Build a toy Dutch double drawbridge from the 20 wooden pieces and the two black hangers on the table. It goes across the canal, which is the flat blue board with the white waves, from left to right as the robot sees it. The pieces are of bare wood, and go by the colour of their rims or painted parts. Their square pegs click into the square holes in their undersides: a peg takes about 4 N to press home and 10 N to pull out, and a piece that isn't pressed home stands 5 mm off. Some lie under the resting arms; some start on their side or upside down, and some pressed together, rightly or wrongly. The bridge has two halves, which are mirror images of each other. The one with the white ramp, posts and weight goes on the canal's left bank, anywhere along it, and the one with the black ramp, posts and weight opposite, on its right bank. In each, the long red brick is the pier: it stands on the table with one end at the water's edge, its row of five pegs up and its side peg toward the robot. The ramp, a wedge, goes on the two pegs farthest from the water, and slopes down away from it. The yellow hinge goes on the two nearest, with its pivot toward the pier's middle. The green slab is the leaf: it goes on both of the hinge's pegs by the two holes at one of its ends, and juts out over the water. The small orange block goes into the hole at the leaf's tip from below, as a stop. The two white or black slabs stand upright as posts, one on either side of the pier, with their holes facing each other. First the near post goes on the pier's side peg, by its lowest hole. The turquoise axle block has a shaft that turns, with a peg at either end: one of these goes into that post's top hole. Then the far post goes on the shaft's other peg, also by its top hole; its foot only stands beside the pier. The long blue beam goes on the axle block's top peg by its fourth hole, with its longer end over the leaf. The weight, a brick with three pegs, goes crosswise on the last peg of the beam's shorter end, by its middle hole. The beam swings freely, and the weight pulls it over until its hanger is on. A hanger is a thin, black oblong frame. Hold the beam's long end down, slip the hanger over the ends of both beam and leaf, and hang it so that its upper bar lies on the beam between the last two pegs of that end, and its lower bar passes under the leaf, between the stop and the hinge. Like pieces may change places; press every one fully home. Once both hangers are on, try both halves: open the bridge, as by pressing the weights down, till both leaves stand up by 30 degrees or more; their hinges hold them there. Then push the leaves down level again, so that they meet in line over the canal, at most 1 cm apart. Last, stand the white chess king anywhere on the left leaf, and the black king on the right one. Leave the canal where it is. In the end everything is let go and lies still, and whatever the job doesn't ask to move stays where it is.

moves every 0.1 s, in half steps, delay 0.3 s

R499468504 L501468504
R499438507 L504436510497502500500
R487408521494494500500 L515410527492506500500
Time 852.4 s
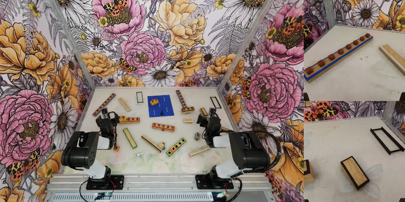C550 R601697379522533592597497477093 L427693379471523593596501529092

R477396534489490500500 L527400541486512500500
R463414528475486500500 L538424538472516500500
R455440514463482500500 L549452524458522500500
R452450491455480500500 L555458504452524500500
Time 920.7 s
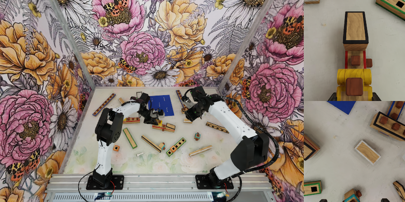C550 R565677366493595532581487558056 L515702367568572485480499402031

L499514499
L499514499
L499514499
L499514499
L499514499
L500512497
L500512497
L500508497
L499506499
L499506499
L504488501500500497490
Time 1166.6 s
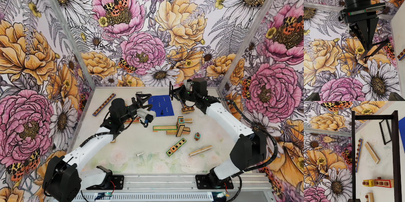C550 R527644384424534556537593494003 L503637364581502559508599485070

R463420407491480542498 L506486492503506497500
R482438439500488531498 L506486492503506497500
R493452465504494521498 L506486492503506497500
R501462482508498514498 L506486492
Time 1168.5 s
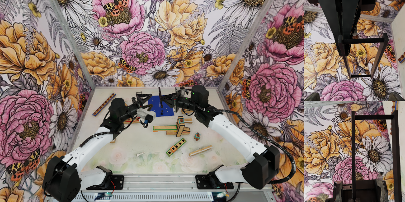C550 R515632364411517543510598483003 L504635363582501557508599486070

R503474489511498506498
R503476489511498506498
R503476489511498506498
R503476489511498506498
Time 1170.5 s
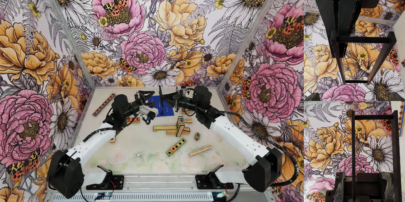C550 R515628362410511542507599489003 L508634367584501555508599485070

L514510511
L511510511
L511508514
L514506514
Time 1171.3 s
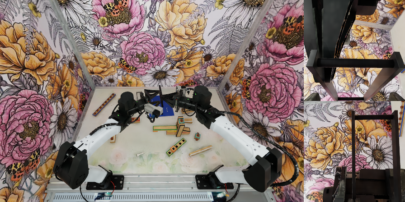C550 R515628362410511542507599489003 L515635369586503552507598483070

L499504507
L499504507
L499504507
L499504507
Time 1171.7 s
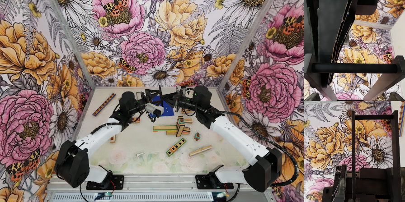C550 R515628362410511542507599489003 L515635369585503552507598483070

L499504507
L500504506
L500504503
hold
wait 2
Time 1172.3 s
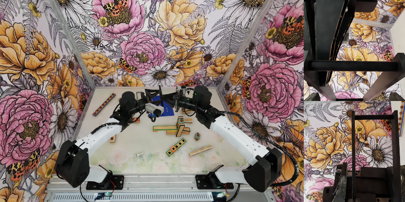C550 R515628362410511542507599489003 L515636370584503554507598483070

L504494493504502501500
L506488486511504503500
L504488487511502503500
L501488490508502503500
L499490493507500501500
L497490494507500501500
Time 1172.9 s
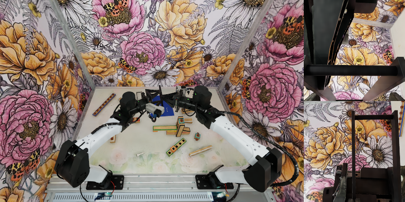C550 R515628362410511542507599489003 L516635369585503553507598484070

L497490494507500501500
L496490496507500501500
L497490494507500501500
L497490494507500501500
L496492496507500501500
L496492496507500501500
L496492493506500503500
L497492494
L496492496
L497494494
L497494494
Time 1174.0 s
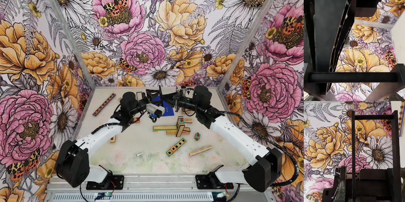C550 R515628362410511542507599489003 L516635369585503553506599485070

L496494493
L496494493
L496494493
L496494493
L496494493
L497494494
L496494496
L496496496
L497498497
L497498497
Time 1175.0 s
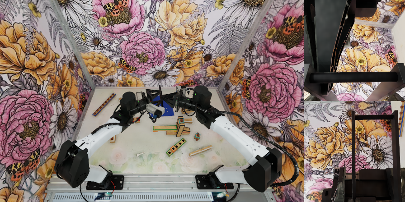C550 R515628362410511542507599489003 L516634369585502553506599487070

L497498497500500500460
L497498497500500500460
L497498497500500500460
L497498497500500500460
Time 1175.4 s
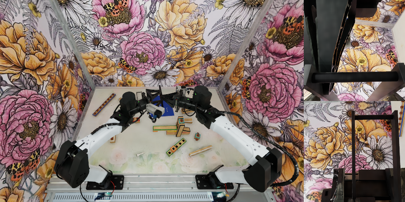C550 R515628362410511542507599489003 L516634369585502553505599487052

L497498497500500500460
L497498497500500500460
hold
hold
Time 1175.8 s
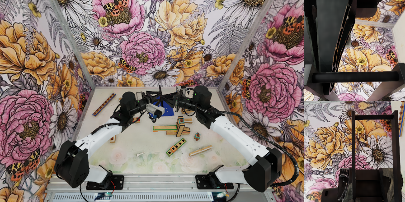C550 R515628362410511542507599489003 L516634369585502553505599487047

hold
hold
R501500501499500499526
R501500501499500499526
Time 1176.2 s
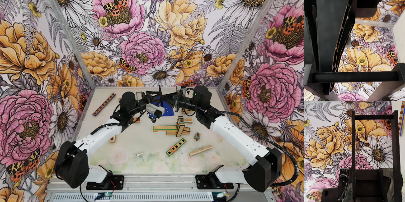C550 R515628362410511542507599489003 L515634369585502553505599487047

R501500501499500499517
L501506501
L503508503
L503508503
R521496490 L503508503
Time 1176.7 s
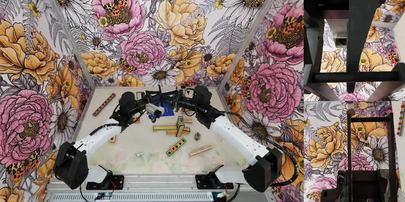C550 R515628362410511542507599489028 L515633368585502553506599488047

R537490483 L503508503
R542488480 L503508503
R541490476 L504508501
R533502476 L501508501
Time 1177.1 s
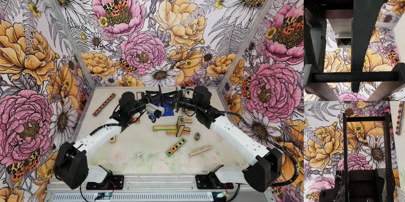C550 R517628362410513542508599487028 L515633368585502553506599488047

R528514480 L501508501
R527516485 L501508501
R523516486 L503508500
R520512486 L503508500
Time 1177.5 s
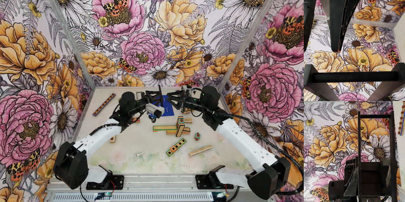C550 R523625358410510542507599490028 L515633368585502553506599488047

R518512487500498500500 L501508501
R520512489 L503508503
R518510490 L503508503
R513506493 L503506503
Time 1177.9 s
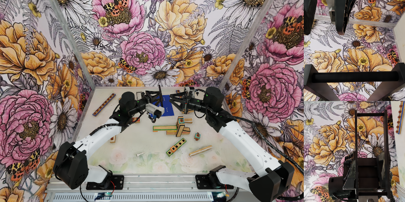C550 R526625356410511542507599490028 L515633368585502553506599488047

R507506496 L501506501
R506510497 L503508503
R504512499 L503506503
R504512499 L500506503
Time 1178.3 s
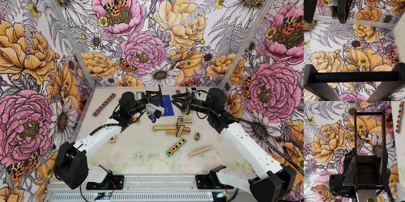C550 R527625355410510542506599490028 L515633368585502553506599488047

R506512500 L500506503
R506512500 L501506504
R506512500 L503506503
R506512500 L503508503
R506512500 L501506501
R503508500 L500506503
L501508504
L503508503
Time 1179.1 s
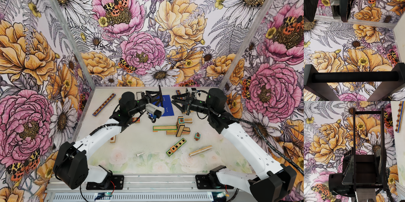C550 R528626355410511541507599489028 L515633368585502553506599488047

L503506503
L503506503
L500506503
L501508504
L500506503
L503506503
L503508503
L503506503
L501506504
L501506504
L501506501
L503506503
R503510523504506493500 L501506504
R507520547509512483500 L500506503
R515544586514520469516 L501506504
R524564620519526456516 L503508503
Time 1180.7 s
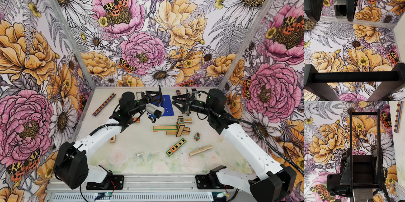C550 R528627355410511541507599490028 L515633368585502553506599488047

R536586639520528443523 L503506503
R545598639520528435515 L503506503
R555604632520522429508 L501508504
R560610626519518425500 L501508504
